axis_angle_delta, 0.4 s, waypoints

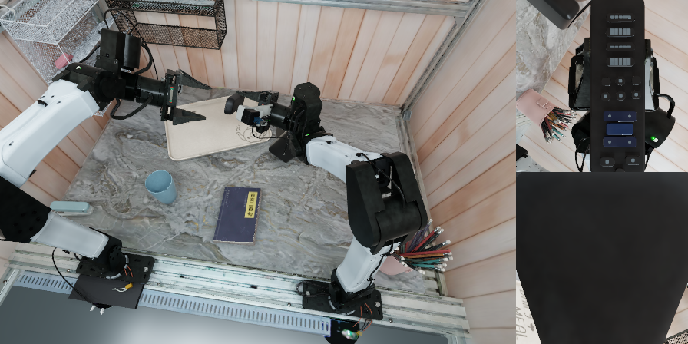R 397 15 281, 31 95 1, 54 -18 82, 40. L 333 89 327, 24 -89 -39, 52 -22 82, 68. Camera -109 -102 760, 53 7 -85, 14 -99 0

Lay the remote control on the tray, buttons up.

right position: 0.1 0.0 -0.1; rotation: -0.60 0.75 0.28 0.1; gripper: 0.0
left position: 1.7 -4.1 -0.8; rotation: -0.91 0.42 -0.02 3.0; gripper: 6.8
